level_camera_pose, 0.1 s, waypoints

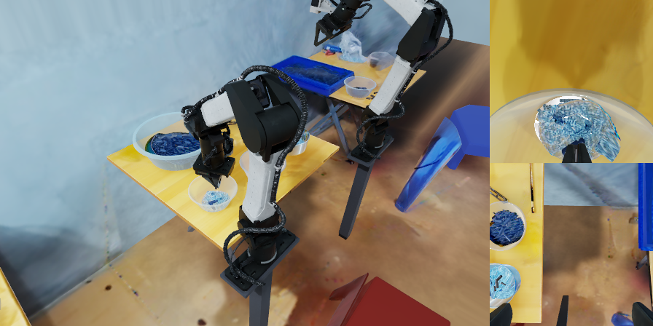R 278 348 1137, -37 87 33, 66 0 76, 94. L -82 616 679, 3 99 13, 95 1 -31, 3. Camera 676, 0 62 78, 100 0 0
R570587534463587533566500576094 L480654420503599513595501469003

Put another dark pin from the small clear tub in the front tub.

L480651419502599514595503469000
